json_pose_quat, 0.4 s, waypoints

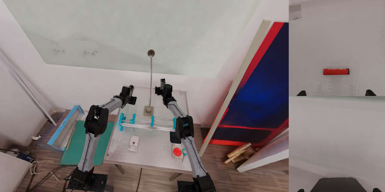R 736 -105 93, 93 25 -28, 26 -96 0, 78. L 604 137 53, 67 -20 -72, -27 -96 1, 69. Camera -64 -4 883, 65 3 -76, 7 -100 2
{"right": {"position": [0.736, -0.105, 0.093], "rotation": [0.078, -0.794, -0.108, -0.594], "gripper": 0.078}, "left": {"position": [0.604, 0.137, 0.053], "rotation": [0.057, 0.918, -0.127, 0.370], "gripper": 0.069}}

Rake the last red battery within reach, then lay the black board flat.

{"right": {"position": [0.705, -0.113, 0.100], "rotation": [0.068, -0.853, -0.116, -0.504], "gripper": 0.064}, "left": {"gripper": 0.068}}
